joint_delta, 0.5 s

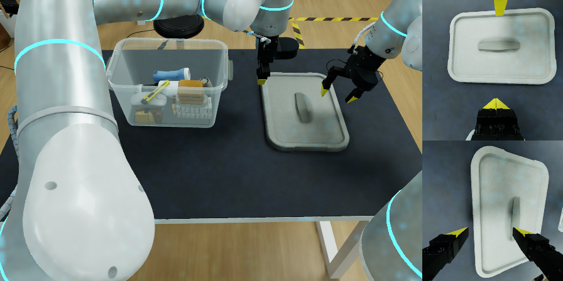R joints -84 69 -18 74 -73 19 -86, 850 -366 59, 2 29 -96, 4 96 29, 81. L joints 130 19 -10 68 67 20 -44, 863 -129 108, 3 -4 -100, -100 2 -3, 0. Camera 53 44 795, 65 -2 -76, -2 -100 1

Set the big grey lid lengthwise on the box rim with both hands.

R500500500500500500500501 L521441538458486527509500
